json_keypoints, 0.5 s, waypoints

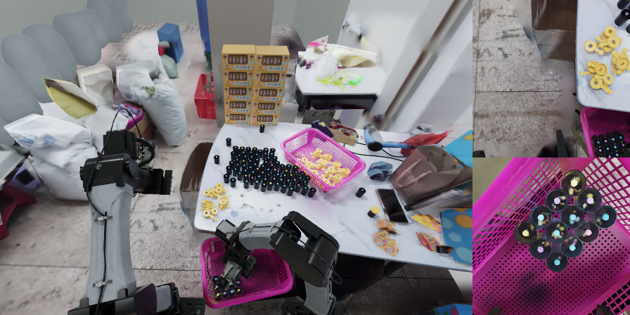R 140 24 -35, -17 11 -98, 54 84 0, 63. L 276 276 318, 50 1 -87, 0 -100 0, 92. Camera -96 19 846, 68 2 -74, 3 -100 0
{"right": {"points": [161.0, 10.9, 82.3, 118.0, -11.3, -35.1, 162.8, 58.9, -35.2]}, "left": {"points": [215.9, 275.6, 421.6, 275.9, 220.1, 317.3, 275.6, 332.3, 317.8]}}

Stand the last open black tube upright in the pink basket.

{"done": true}
